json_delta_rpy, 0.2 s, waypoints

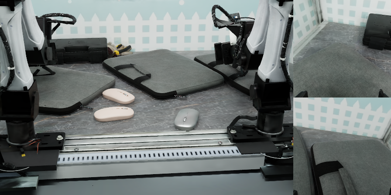R 363 -307 124, 98 -6 -17, -3 -98 17, 92. L 378 331 110, 90 30 -30, 31 -95 -3, 75. Camera -865 74 502, 91 -7 -40, -8 -100 0

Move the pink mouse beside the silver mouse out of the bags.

{"right": {"position": {"x": 1.9, "y": 32.6, "z": 8.7}, "rotation": {"roll": 1.2, "pitch": 5.7, "yaw": 4.0}, "grip": 0.85}, "left": {"position": {"x": -21.2, "y": 3.4, "z": -0.3}, "rotation": {"roll": -3.4, "pitch": 6.2, "yaw": 1.2}, "grip": 0.49}}
